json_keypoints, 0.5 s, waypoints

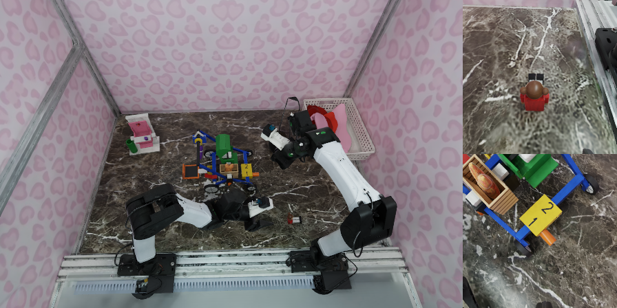R 310 -152 221, 28 43 -86, 74 -66 -9, 1. L 148 -133 86, 5 -92 -39, -100 -7 4, 60. Camera -178 11 986, 55 -1 -83, -2 -100 0
{"right": {"points": [276.1, -204.4, 324.0, 301.8, -145.3, 222.2, 317.4, -159.3, 220.3]}, "left": {"points": [141.7, -22.4, 133.4, 108.0, -135.4, 87.7, 187.3, -129.7, 84.5]}}

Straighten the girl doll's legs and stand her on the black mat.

{"right": {"points": [277.7, -205.3, 323.8, 299.1, -144.3, 222.1, 315.0, -158.0, 219.4]}, "left": {"points": [144.4, -55.1, 109.6, 110.2, -167.0, 61.5, 190.3, -162.6, 61.2]}}
